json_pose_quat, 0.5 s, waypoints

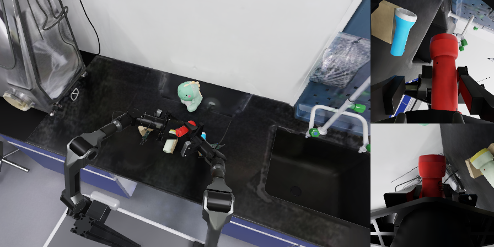R 457 -41 225, 51 86 -7, -44 19 -87, 36. L 440 -12 219, 21 -92 -32, 46 -20 86, 70. Camera -68 -240 1154, 50 19 -84, 35 -94 0
{"right": {"position": [0.457, -0.041, 0.225], "rotation": [0.683, -0.635, 0.362, -0.012], "gripper": 0.036}, "left": {"position": [0.440, -0.012, 0.219], "rotation": [0.578, 0.772, 0.258, -0.055], "gripper": 0.070}}

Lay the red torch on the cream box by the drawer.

{"right": {"position": [0.455, -0.038, 0.225], "rotation": [0.684, -0.636, 0.357, -0.009], "gripper": 0.000}, "left": {"position": [0.429, -0.020, 0.237], "rotation": [0.594, 0.764, 0.242, -0.066]}}
